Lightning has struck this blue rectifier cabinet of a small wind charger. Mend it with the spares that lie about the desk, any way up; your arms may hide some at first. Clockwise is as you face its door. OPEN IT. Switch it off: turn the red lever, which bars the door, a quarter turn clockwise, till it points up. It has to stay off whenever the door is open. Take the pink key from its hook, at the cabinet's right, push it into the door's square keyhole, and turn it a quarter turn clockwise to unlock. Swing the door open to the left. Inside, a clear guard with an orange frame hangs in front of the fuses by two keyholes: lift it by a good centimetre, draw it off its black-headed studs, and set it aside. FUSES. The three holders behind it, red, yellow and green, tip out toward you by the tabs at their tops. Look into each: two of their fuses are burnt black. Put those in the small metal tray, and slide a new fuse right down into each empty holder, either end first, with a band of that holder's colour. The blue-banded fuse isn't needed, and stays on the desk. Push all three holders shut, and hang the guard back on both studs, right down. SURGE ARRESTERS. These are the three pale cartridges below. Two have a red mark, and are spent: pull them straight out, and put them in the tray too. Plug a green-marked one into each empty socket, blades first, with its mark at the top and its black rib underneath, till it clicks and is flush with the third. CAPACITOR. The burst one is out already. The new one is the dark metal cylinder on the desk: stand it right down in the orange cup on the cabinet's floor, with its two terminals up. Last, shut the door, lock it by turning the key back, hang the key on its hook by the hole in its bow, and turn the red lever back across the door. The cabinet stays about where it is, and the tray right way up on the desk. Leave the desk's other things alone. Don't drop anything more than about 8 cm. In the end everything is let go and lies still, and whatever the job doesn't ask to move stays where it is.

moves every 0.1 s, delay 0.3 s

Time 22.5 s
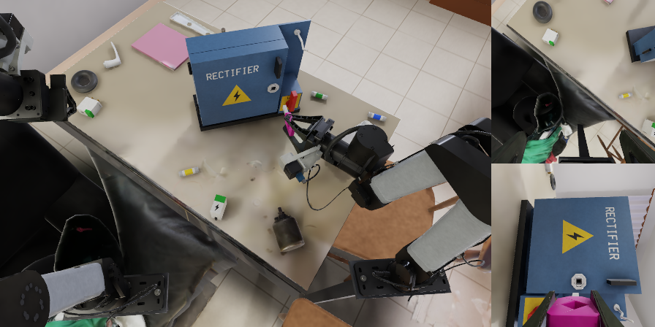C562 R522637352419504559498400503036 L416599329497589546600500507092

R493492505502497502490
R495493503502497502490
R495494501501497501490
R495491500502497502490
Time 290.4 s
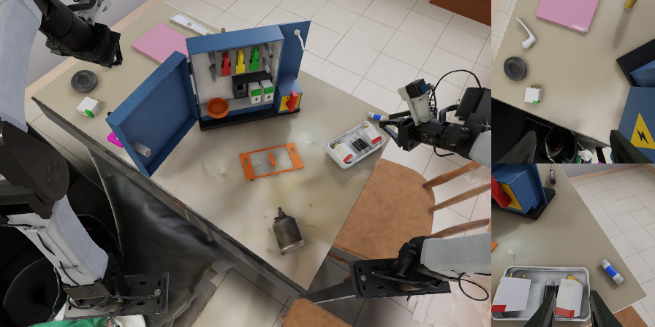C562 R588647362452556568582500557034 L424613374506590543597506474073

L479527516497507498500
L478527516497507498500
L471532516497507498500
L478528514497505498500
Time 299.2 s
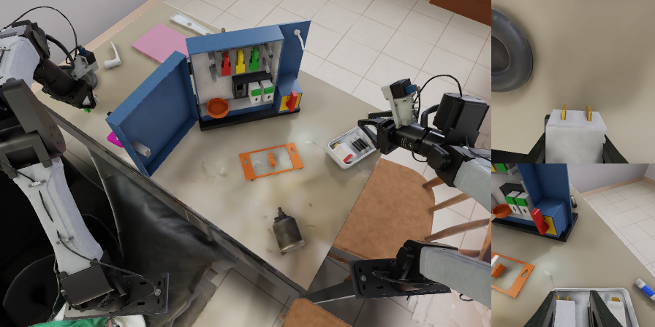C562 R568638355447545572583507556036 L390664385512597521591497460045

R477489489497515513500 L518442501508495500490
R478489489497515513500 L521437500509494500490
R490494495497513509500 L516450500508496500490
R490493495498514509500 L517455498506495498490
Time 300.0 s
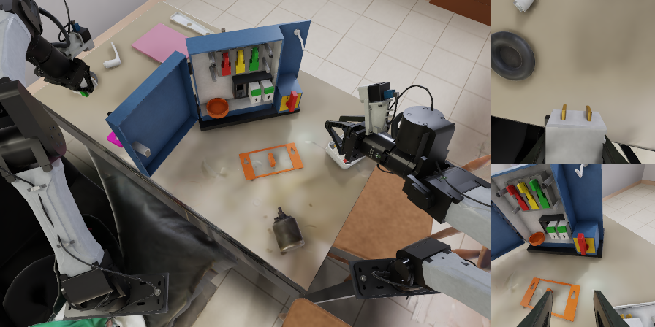C562 R548629347447535577585522548042 L397646383512596524593497465045

R487486496500514510500 L525455494508494496490
R477482492501513511500 L529454492507493495490
R489483499501513510500 L524463493506495495490
R489478501502514511500 L525466491505494494490
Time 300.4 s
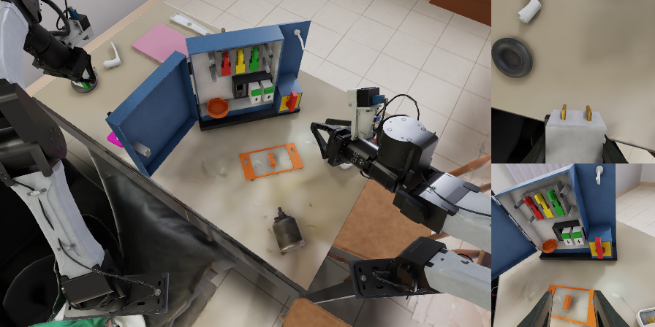C562 R537625342448529580585529545042 L403636382512595528595496470045

R484475498502514512500 L527466491505493493490
R475470494502513513500 L533462489505492492490
R488476499502512511500 L527468491505494493490
R492478501502513511500 L527467490505494493490
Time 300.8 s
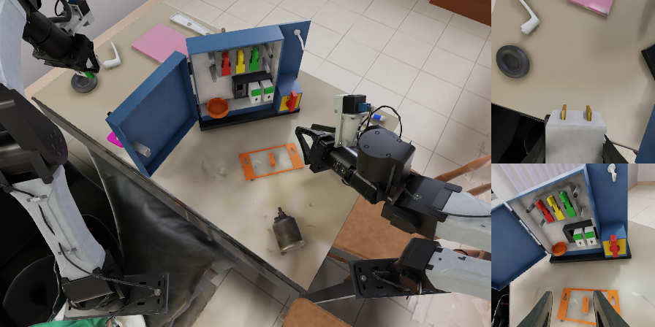C562 R529623338450526582585535540042 L410626380513593533597495475045

R491479499502512510500 L529468488505493492490
R484477496502511511500 L535464487505492491490
R492480500502510509500 L528470489505494492490
R496483502502509508500 L528473487504493491490
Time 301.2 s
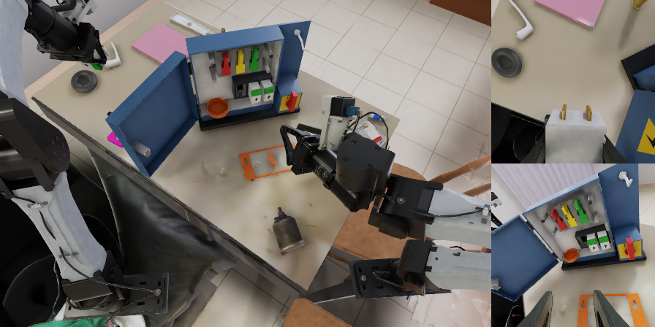C562 R521619335453522585584541536042 L418618378515592537598491480045

R498484502501508507500 L530475487503493490490
R494484499501507507500 L537473485503492489490
R497486500501506507500 L529479487502494490490
R501489502501505505500 L529480486502493489490
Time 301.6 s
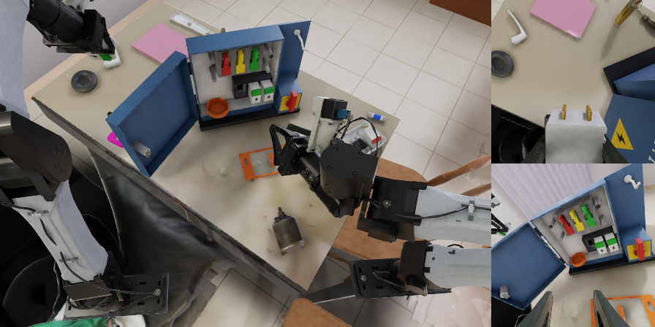C562 R516616334456518588583544533042 L426609376518589543598487486045

R503490503501505505500 L532482486502493488490
R502490502501504504500 L539480484502492487490
R502490502501504504500 L530483486501494489490
R501490502501503504500 L530485486501494488490
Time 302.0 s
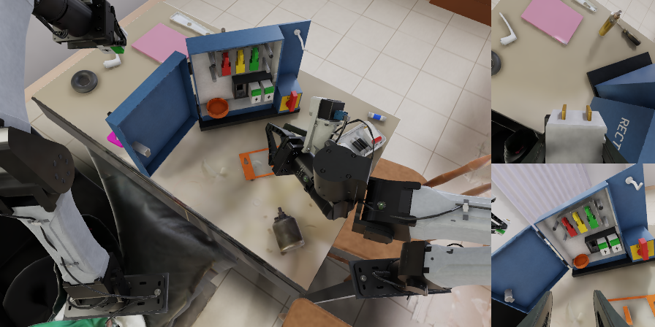C562 R515615333457517589583546531042 L435603373522586547597480491045

R501492502501503503500 L533487486501493486490
R501495501 L541486484501493484490
R500498500 L531488485500494488490
L530490484499494487490
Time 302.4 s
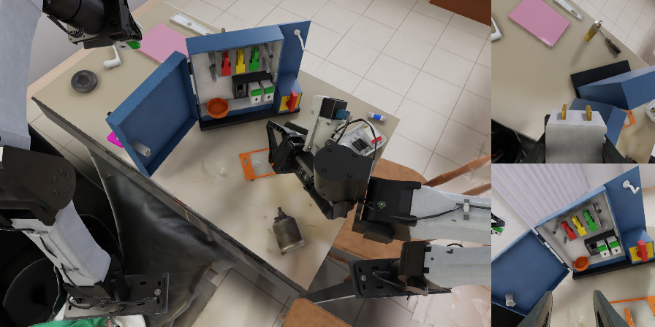C562 R515613333459515590583548530042 L446597371528582551595471496045

L533494485499493485490
L541495483498493483490
L530496484497495487490
L529498484497494486490
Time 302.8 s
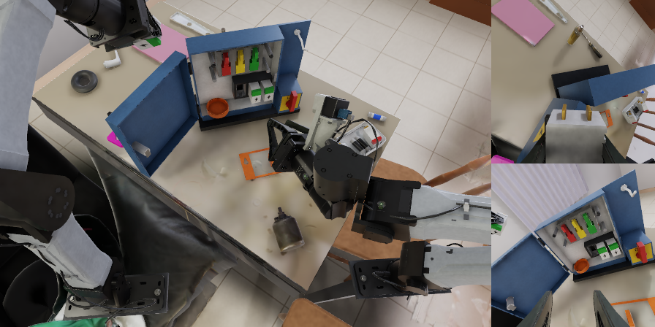C562 R515612334460515591583548528042 L457593368534577554592460499045

L532501485497494484490
L539503481496495483490
L541507479494495482490
L540509480494494481490
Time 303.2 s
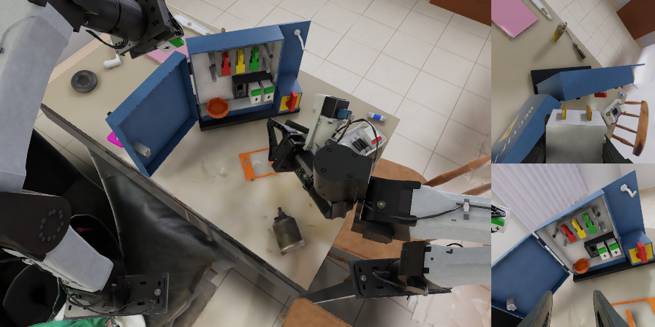C562 R515612334460515591583548528042 L468592365541572556585448503045

L539512480493494481490
L537517481491495482490
L535520481491496482490
L535522482491496483490
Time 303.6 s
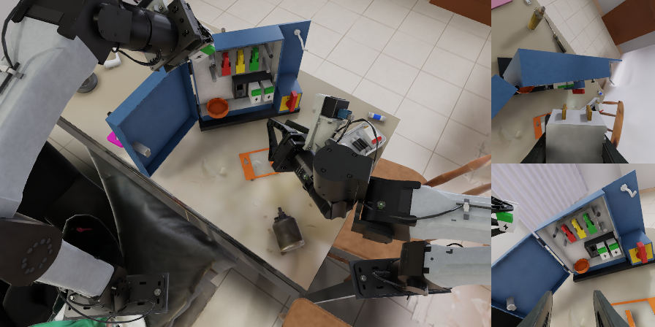C562 R515612334460515591583548528042 L482593360551564557575434507045

L533527480490497484490
L532529481490497484490
L527530482490497486490
L517523485491498490490
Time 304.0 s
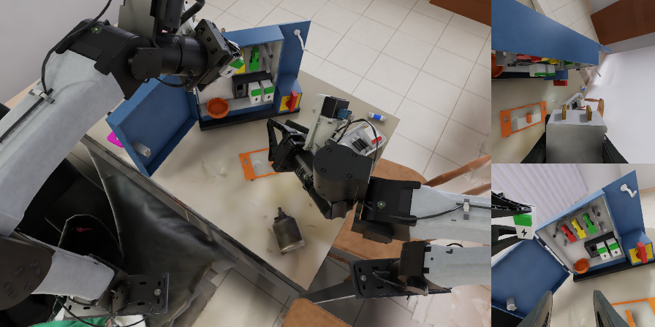C562 R515612334460515591583548528042 L496599356561557555562423512045

L512520487492498492490
L510516490495499492490
L511518489495500493490
L509518488495500495490
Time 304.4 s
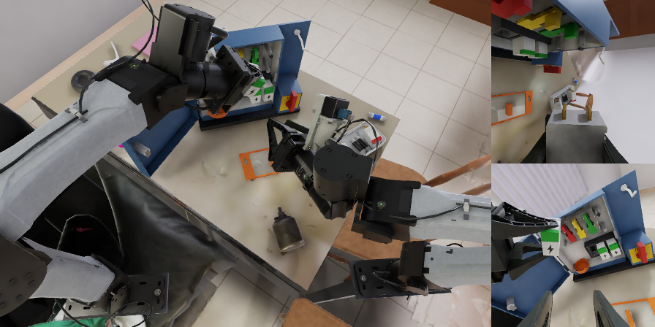C562 R515612334460515591583548528042 L505607353566553553552417519045

L507515489496500496490
L506513490496500496490
L504512492497500497490
L504512492497501497490
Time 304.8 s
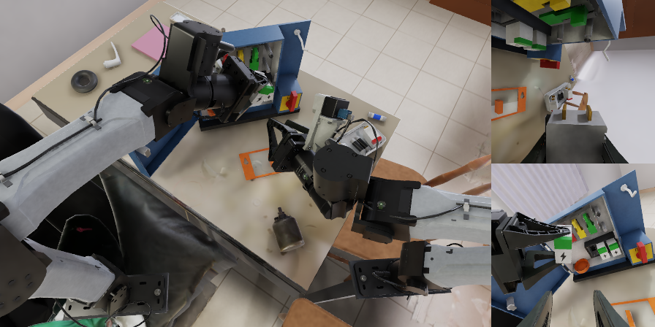C562 R515612334460515591583549528042 L509611352569550552546414522045

L504513492497501497490
L505514492497501498490
L503513492497501499490
L502511493
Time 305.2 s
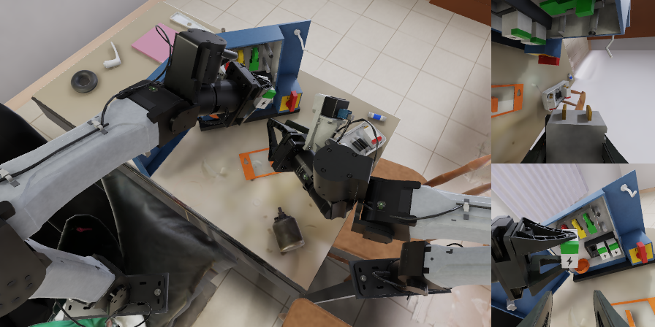C562 R515612334460515591583549528042 L510613351571549552543413523045

L500510494
L500510495
L500510495
L500510495
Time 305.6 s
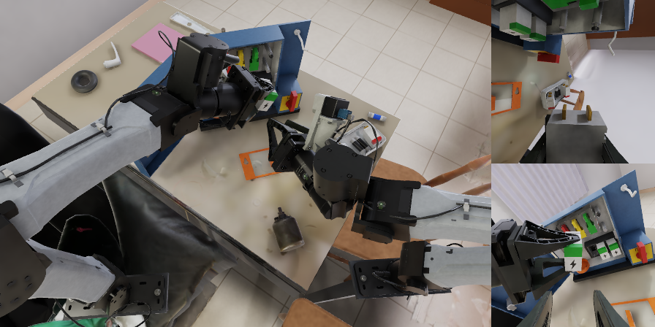C562 R515612334460515591583549528042 L511614350571548551542412524045

L500507495
L500502497
L500499498
L500499499
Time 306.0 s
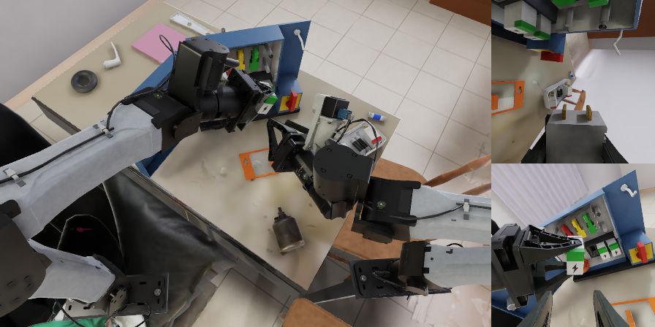C562 R515612333460515591583549528042 L511616350571549550542413525045

hold
L500498499
L500498499
L500498499
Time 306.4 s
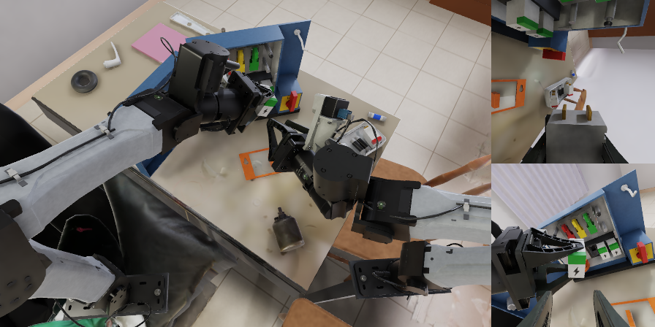C562 R515612333460515591583549528042 L512617349571549550542413526045

L499498500
L499498500
hold
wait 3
R498502510500500501500
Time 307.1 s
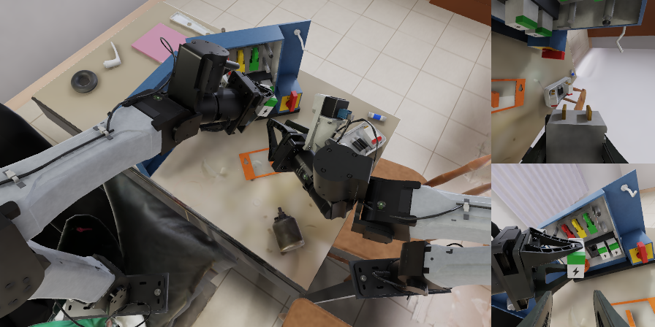C562 R515612333460515591583549528042 L512616349572549550542413525045

R495504519501501501500
R496505517
R496506517501501499500
R496503517
R496504517
R497505515501501498500
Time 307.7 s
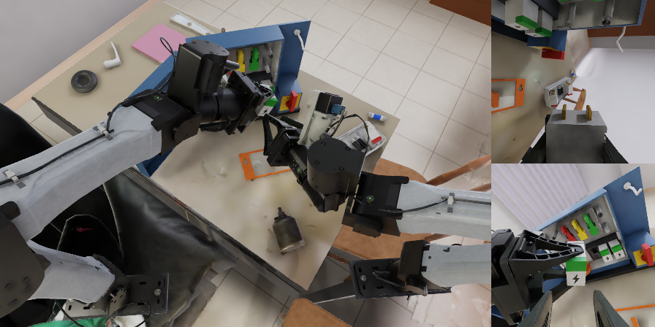C562 R513613337460513591582550528042 L512616349572549550542413525045

R497502513
R498502512
R500502510
R500501510
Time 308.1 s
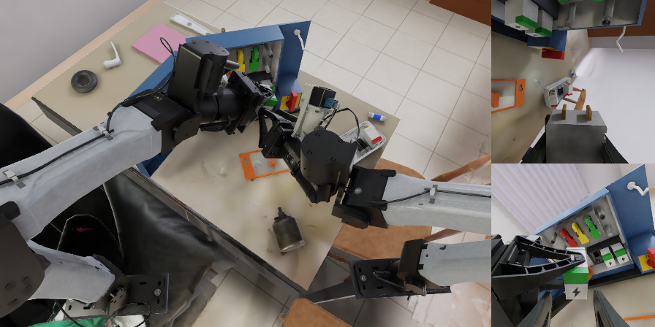C562 R511614342461512591581551528042 L512616349572549550542413525045

R500501510
R499501511
R500501509
R501501506
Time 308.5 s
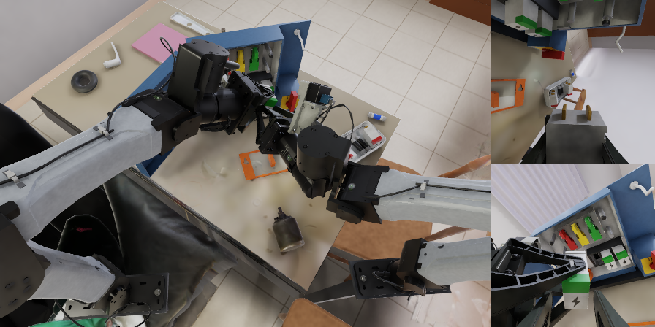C562 R510615344461512591582550528042 L512616349572549550542413525045

R502500504
R503500504
R503500504
R503500504
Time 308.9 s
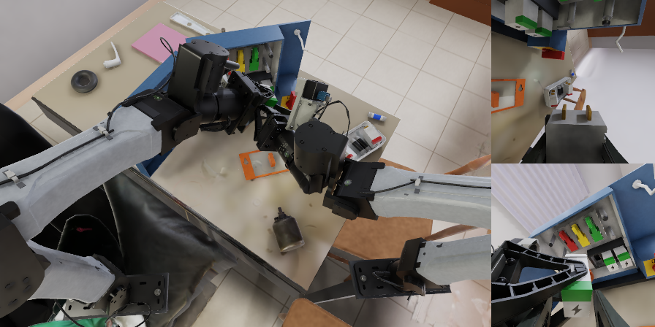C562 R509615346461512591582550529042 L512616349572549550542413525045

R502500503
R501500502
hold
hold
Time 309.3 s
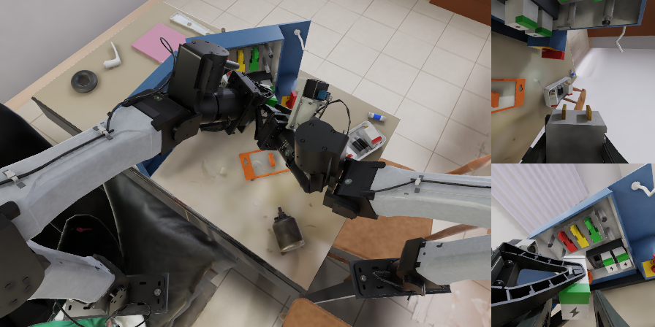C562 R510615346461512591582550528042 L512616349572549550542413525045

hold
hold
R500500500500500501468
R500500500500500501468
R500501500500500500485
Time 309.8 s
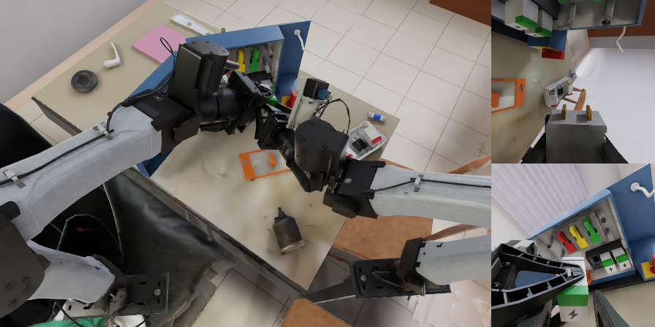C562 R510615347462512592582549528042 L512616349572549550542413525045

R500501500500500500487
R500501500500500500487
R500501500500500500487
hold
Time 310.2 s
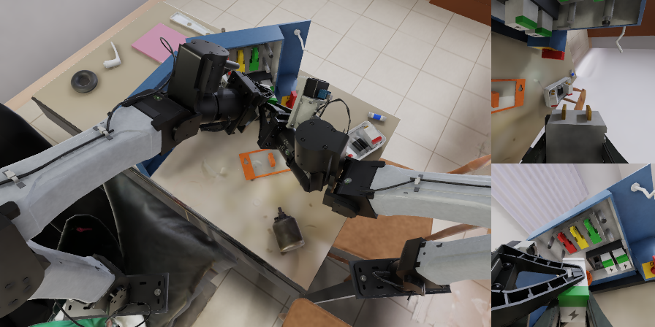C562 R510615347461512592582550528024 L512616349572549550542413525045

hold
hold
hold
L500500500500500499516
L500500500500500499516
L500500499499500500512
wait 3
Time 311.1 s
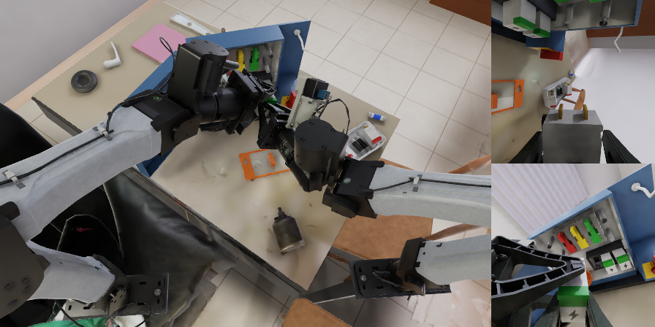C562 R509615347461512592582550528024 L512616349572548550542412524059

L490494495
L480488490500499500500
R504499491 L474480485502500500500
R506498482 L470480483503500502500
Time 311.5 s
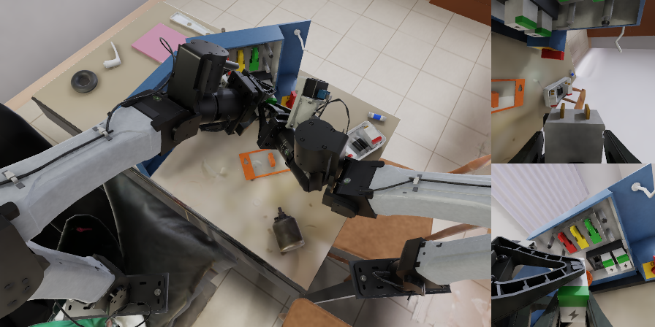C562 R509615347461512592582550528024 L511616348572549549542413526060

R506509486502501495490 L473487479506501510500
R504520494505503490490 L477494477509502517500
R502534508507505484490 L478496481512502520500
R499546515507506478490 L479495485515501522500
